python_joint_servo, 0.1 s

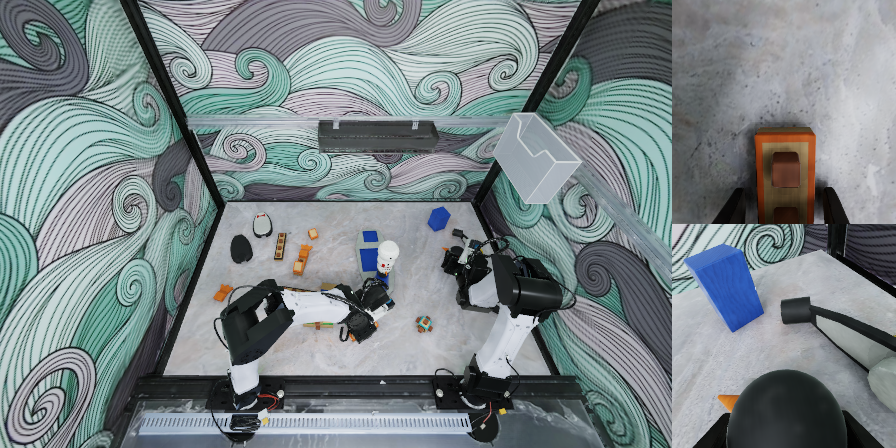R joints -9 113 30 61 1 12, 432 -383 36, 91 -18 -37, -26 -95 -20, 63. L joints -61 104 62 -33 0 -1, 174 -22 16, 13 -23 -97, -87 -49 0, 47. Camera -138 68 869, 66 -1 -75, 0 -100 0
right.servo_j([-0.163, 1.972, 0.526, 1.061, 0.015, 0.218])
right.gripper.move(0.063)
left.servo_j([-1.062, 1.823, 1.083, -0.569, 0.000, -0.014])
left.gripper.move(0.047)

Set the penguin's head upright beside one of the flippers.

right.servo_j([-0.162, 2.018, 0.518, 1.098, 0.016, 0.216])
right.gripper.move(0.021)
left.servo_j([-1.059, 1.829, 1.086, -0.584, 0.007, -0.010])
left.gripper.move(0.048)
